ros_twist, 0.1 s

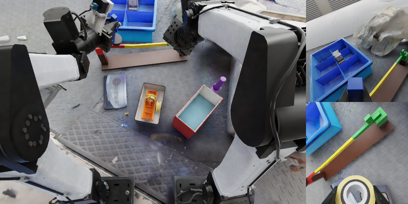R 475 -71 200, 48 21 -85, -46 -77 -44, 45. L 500 131 270, 85 -49 -22, -53 -79 -31, 16. Camera 56 4 659, 39 0 -92, -1 -100 0

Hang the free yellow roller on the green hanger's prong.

right_twist: {linear: {x: 0.005, y: -0.052, z: 0.014}, angular: {x: -0.50, y: -0.18, z: 0.46}}
right_gripper: {position: 0.031}
left_twist: {linear: {x: 0.024, y: 0.130, z: 0.018}, angular: {x: -0.12, y: 0.11, z: 0.70}}
left_gripper: {position: 0.000}
